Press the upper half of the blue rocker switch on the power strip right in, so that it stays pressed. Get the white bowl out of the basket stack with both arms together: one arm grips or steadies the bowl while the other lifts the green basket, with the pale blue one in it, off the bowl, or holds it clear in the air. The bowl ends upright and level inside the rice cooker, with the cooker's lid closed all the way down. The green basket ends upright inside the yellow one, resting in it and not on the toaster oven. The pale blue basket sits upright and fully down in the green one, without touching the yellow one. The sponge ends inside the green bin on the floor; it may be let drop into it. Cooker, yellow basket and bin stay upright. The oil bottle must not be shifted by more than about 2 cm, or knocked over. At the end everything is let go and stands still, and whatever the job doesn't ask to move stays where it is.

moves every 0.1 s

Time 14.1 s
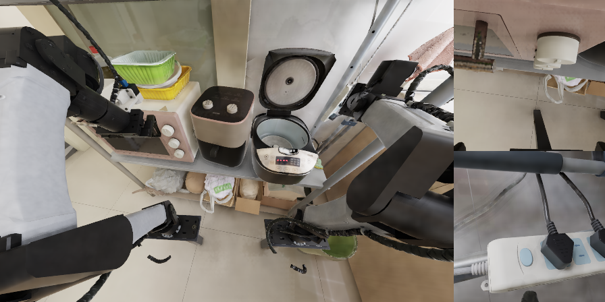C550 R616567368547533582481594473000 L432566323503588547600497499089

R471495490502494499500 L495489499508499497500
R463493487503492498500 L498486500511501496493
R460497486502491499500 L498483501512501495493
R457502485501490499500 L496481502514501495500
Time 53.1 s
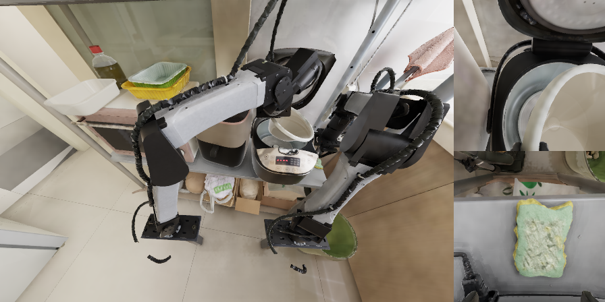C550 R604621346503600500479501402073 L538568354523563575597485483014

R503520494498505500500 L501495502
R503517494498505500507
R503516494498505500507 L500503501
R502516493498505500500 L499505501
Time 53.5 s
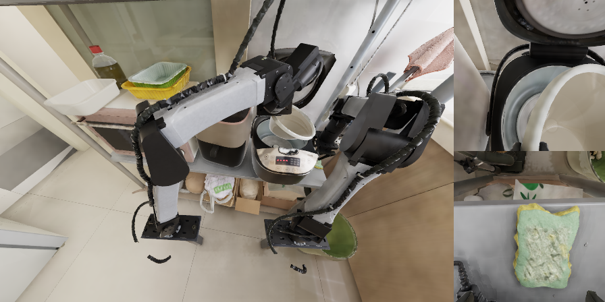C550 R604625346504600500479501402080 L538566355524562575597485482014

R502516492497505500500 L499504501
R502516491497505501500 L499502500
R502513492497505501500
R501511491497505501500
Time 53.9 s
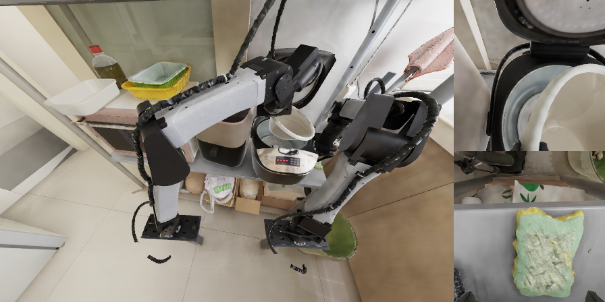C550 R604627346504600500479501402080 L538567355523562575597485482014

R501508491498505501500
R501508491497505501500
R501507491497505501500
R501506491497505501500
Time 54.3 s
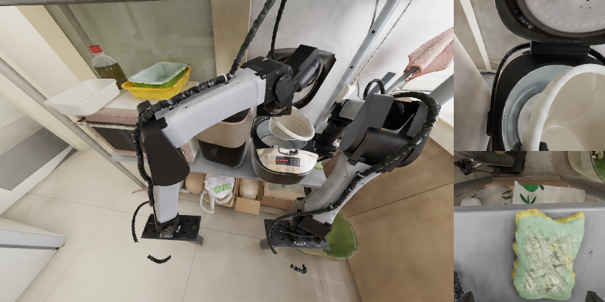C550 R604628346504600500478501402080 L538567355523562575597485482014

R500505492497504501500
R500504494498503500500
R499502496
R499501497
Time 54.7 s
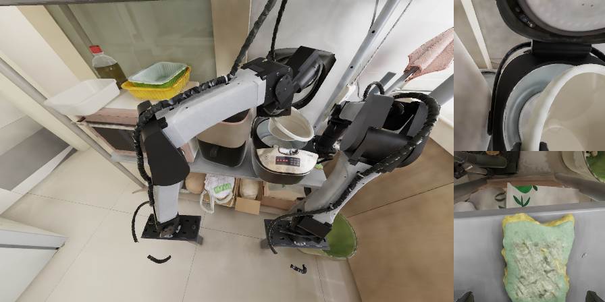C550 R604630344503600498475499403080 L538568355523562575597486482014

hold
R501498501
R501498501
R500498501
R500498501
R500498501
R500498501
R500498501
R500498501
R500501500 L502508507502500497490
R500505499 L503518514504500494490
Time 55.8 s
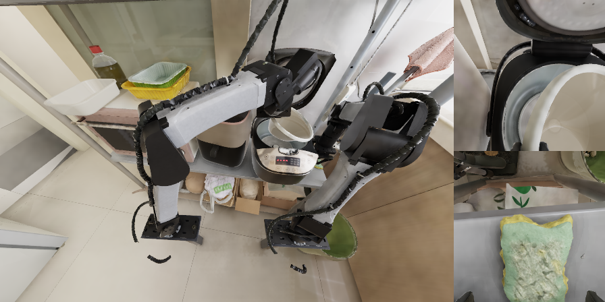C550 R604630344503600498474498403080 L538571355522563575598486483014

R500508497 L504526521506500491490
R500510497 L506519527509500487490
R501506499 L509498522510501486490
R502506500 L510498519509503488490
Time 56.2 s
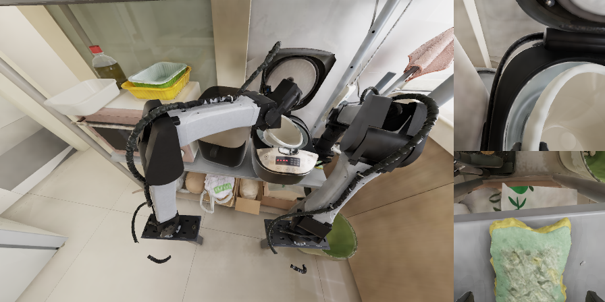C550 R603633343503600497474498403080 L538585362522559577597484485014

R503508501 L512500517509503487490
R502511500 L510508515507503489490
R502512500 L508511512505503491490
R501510500 L510498509505503492490
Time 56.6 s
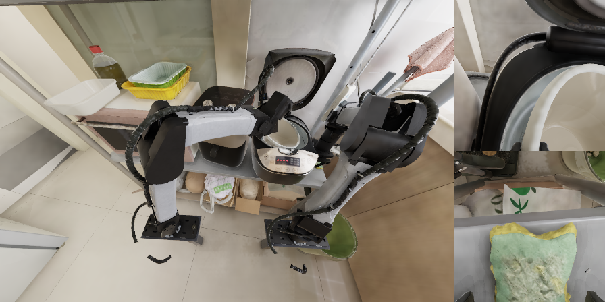C550 R604635343504600498474499403080 L538592365525555580597479484014

R501511500 L510499507504504493490
R501512499 L509504505503504495490
R501512498 L507508504501503496490
R501513498 L506509503501503497490
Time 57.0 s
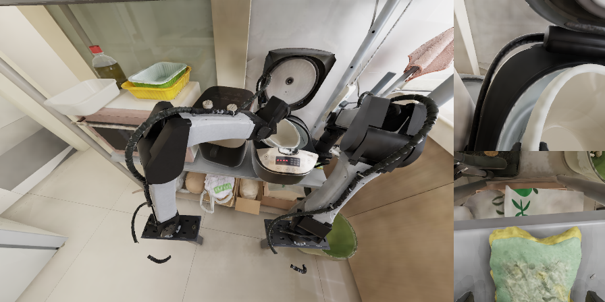C550 R604636343505600499474501403080 L539594366527552581596476483014

R501513498 L507508504501503497490
R500513498 L507510503500503498490
R500512498 L506510503500503499490
R500510498 L507511503500503499490
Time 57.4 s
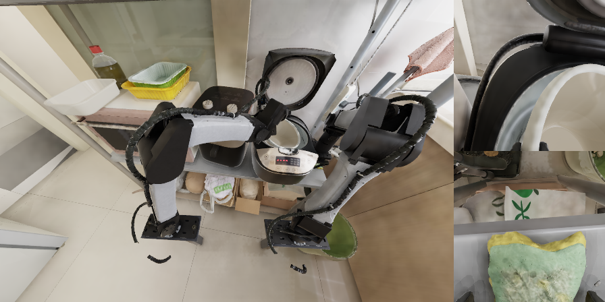C550 R604638343505600500474501403080 L539596367528550582595475483014

R500508498 L506514502499503499490
R499508497 L506514502
R499508497 L505513502
R499508497 L505509502
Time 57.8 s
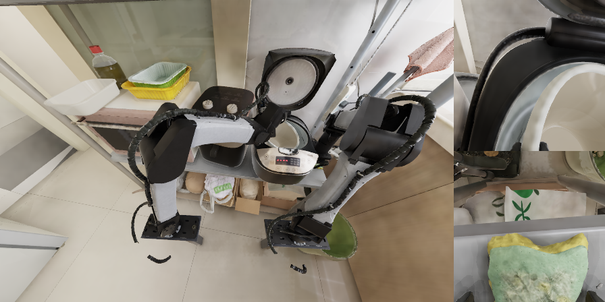C550 R604639343504600499474501403080 L539598367528550582595475483014

R500506498 L505507502
R500504498 L505507502499503500508
L505507501
L504506501
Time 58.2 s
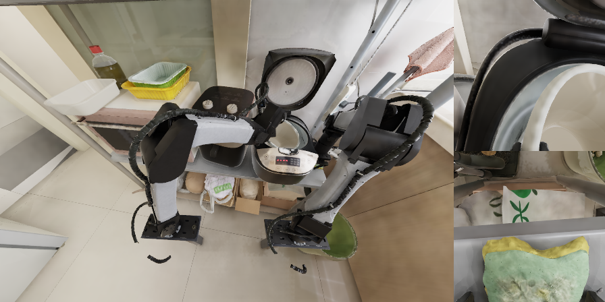C550 R604639343504600499475500403080 L540598367530550582595474481014

R500502499 L502507500
L501506500
L500506499499500501514
L499506499499500501508
